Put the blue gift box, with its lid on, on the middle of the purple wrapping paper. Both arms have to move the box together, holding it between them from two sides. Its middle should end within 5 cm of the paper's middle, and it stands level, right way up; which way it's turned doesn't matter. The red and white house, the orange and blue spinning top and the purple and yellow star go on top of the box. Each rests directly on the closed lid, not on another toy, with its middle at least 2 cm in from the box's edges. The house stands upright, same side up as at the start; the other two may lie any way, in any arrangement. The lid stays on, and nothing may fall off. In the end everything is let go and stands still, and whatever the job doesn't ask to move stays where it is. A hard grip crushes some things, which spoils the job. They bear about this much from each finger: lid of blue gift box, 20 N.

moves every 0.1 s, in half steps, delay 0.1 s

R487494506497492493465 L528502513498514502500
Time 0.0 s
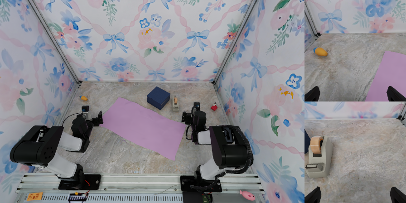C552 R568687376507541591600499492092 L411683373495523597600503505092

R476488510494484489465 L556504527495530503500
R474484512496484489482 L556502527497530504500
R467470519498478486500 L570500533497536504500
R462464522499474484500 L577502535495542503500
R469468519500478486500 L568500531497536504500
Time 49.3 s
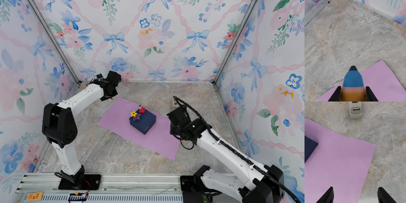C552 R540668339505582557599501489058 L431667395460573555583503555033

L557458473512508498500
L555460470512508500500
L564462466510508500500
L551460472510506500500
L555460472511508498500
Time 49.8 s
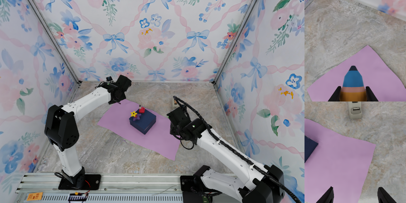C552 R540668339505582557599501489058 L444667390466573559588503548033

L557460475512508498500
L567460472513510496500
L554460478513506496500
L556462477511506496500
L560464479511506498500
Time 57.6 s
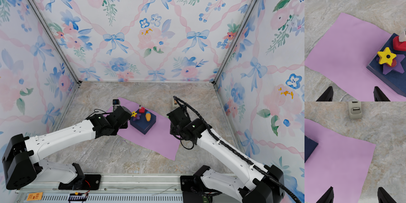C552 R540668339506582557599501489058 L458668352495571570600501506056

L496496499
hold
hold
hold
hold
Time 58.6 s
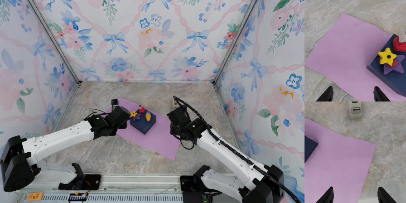C552 R540668339506582557599501489058 L457668352496571570600500506056

hold
hold
hold
hold
hold
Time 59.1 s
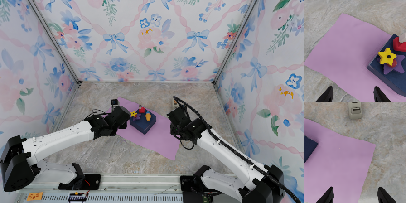C552 R540668339506582557599501489058 L457668352496571570600500506056

done
